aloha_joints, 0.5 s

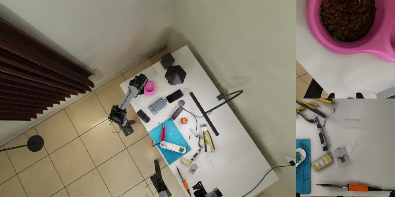R joints -12 77 98 -84 -6 -12, 274 -343 309, 47 2 -88, 1 -100 -1, 95. L joints 32 97 75 -71 -1 -30, 245 457 108, -5 -1 -100, 88 -48 -4, 24. Camera 207 216 1360, 7 12 -99, 85 -52 -1
[0.559, 1.695, 1.317, -1.243, -0.023, -0.519, 0.25, -0.218, 1.339, 1.709, -1.468, -0.113, -0.204, 1.00]

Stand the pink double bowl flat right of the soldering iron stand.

[0.749, 1.807, 1.429, -1.210, -0.001, -0.431, 0.26, -0.218, 1.339, 1.709, -1.468, -0.113, -0.204, 1.00]
